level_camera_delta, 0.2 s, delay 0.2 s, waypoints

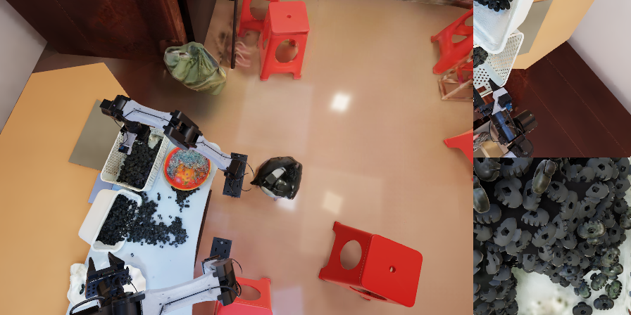R -431 1001 384, -10 97 -21, -95 -3 30, 56. L -398 758 -81, -59 46 66, -74 -63 -22, 47. Camera 1115, 0 96 29, 100 0 0

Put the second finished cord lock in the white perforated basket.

R482443501496499528501 L499500499500500500501
